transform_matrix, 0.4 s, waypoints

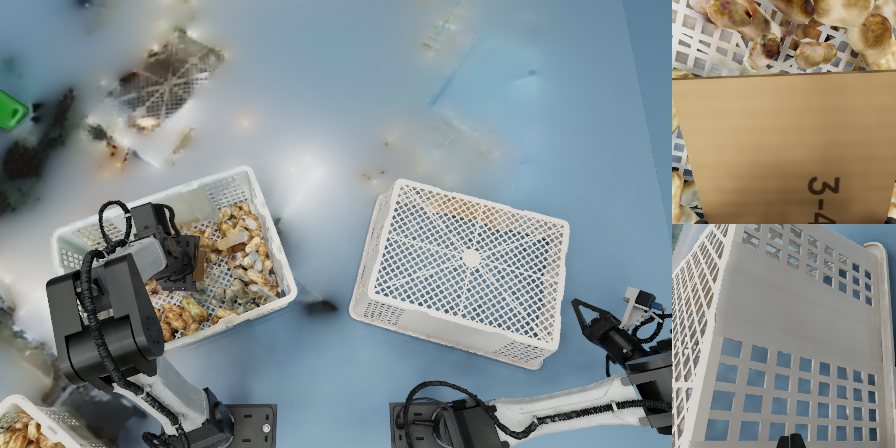R 232 -537 134, 83 36 -43, -8 -68 -73, 0. L 327 319 133, 19 2 -98, 98 -3 19, 71. Camera 67 4 1059, 36 -1 -93, -1 -100 1
right matrix: 0.557 -0.076 0.827 0.232 -0.634 -0.682 0.364 -0.537 0.536 -0.727 -0.428 0.134; gripper: 0.000
left matrix: 0.026 0.981 0.192 0.327 0.999 -0.030 0.018 0.319 0.023 0.191 -0.981 0.133; gripper: 0.071

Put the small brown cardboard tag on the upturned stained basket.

right matrix: 0.558 -0.077 0.827 0.232 -0.635 -0.681 0.365 -0.537 0.535 -0.728 -0.428 0.134
left matrix: 0.509 0.853 0.116 0.354 0.861 -0.506 -0.059 0.226 0.009 0.130 -0.992 0.190; gripper: 0.066
